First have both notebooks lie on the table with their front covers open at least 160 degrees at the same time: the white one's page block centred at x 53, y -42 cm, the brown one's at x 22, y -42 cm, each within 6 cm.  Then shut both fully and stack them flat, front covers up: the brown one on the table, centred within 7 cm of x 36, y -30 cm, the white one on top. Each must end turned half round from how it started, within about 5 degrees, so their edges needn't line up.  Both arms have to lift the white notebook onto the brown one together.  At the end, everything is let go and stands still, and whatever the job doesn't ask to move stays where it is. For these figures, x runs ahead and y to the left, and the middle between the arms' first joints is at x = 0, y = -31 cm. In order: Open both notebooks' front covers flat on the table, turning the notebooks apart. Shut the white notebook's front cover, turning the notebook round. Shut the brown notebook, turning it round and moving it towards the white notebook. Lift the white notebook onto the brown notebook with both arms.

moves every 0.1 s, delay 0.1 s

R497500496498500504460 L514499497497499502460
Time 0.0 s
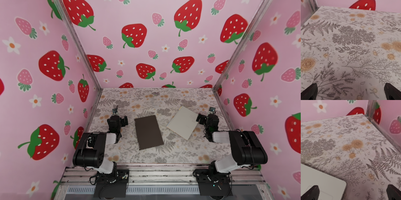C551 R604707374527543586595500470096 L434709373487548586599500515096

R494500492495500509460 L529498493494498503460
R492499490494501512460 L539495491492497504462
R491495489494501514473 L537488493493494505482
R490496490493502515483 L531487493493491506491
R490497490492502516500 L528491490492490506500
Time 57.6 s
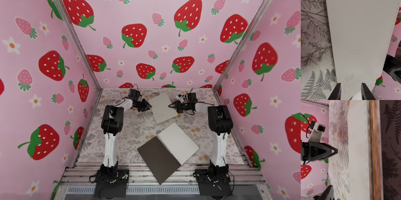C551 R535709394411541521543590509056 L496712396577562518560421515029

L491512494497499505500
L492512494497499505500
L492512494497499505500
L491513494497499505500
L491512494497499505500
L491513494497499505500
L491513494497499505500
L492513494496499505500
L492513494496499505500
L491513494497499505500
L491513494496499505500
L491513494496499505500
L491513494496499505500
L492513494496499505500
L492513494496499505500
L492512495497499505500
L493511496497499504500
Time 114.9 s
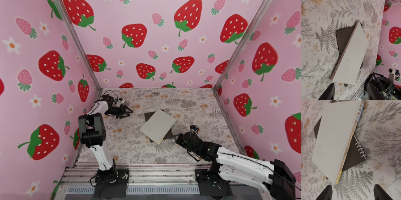C551 R541703328464570562578559478060 L460695372581556517556417503047

R497495502
R497496502
R497496502
R497496501
R497496502
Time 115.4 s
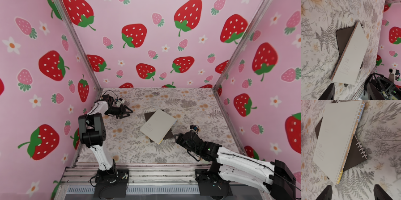C551 R541702328464570561577559478060 L460695372581556517556417503047

R498496502
R497496502
R497496502
R497496501
R497496501
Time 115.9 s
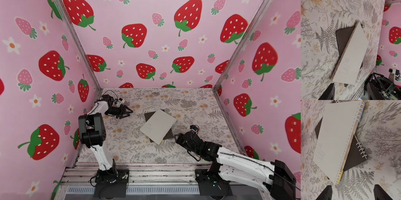C551 R541702328464570561577559478060 L460695372581556517556417503047

R497496501
R497496502
R497496502
R498496502
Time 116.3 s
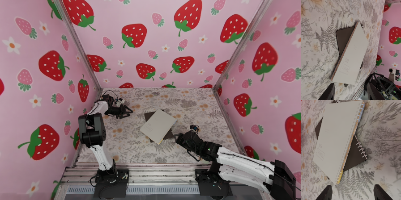C551 R541702328464570561577560478060 L460695372581556517556417503047

done
